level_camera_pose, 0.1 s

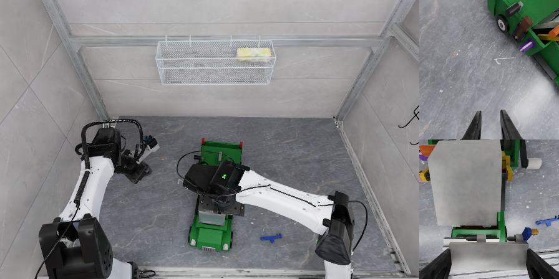R 35 717 321, 2 97 26, 99 1 -14, 83. L -219 718 450, 36 85 38, 73 0 -69, 24. Camera 899, 0 78 63, 100 0 0
R509679330502597526599501486083 L445679363536585538573500431024

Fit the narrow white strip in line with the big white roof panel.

R507679330502596527599502486042
